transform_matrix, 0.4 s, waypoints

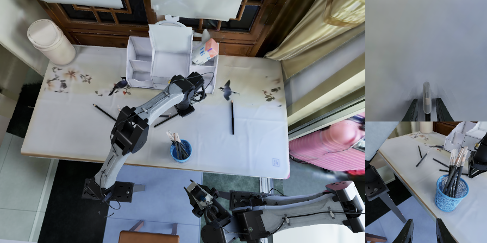R 46 -27 166, 59 69 -42, 76 -65 1, 30. L 377 22 13, -1 0 -100, -83 -55 1, 25. Camera 51 0 885, 30 2 -95, 8 -100 0
right matrix: 0.265 0.760 0.594 0.046 0.320 -0.650 0.689 -0.027 0.910 0.008 -0.415 0.166; gripper: 0.030
left matrix: 0.553 -0.833 -0.009 0.377 -0.833 -0.553 0.001 0.022 -0.005 0.007 -1.000 0.013; gripper: 0.025

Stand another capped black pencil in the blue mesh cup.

right matrix: 0.264 0.760 0.594 0.046 0.321 -0.650 0.689 -0.027 0.910 0.009 -0.415 0.166
left matrix: 0.553 -0.833 -0.009 0.377 -0.833 -0.553 0.004 0.023 -0.009 0.005 -1.000 0.010; gripper: 0.010
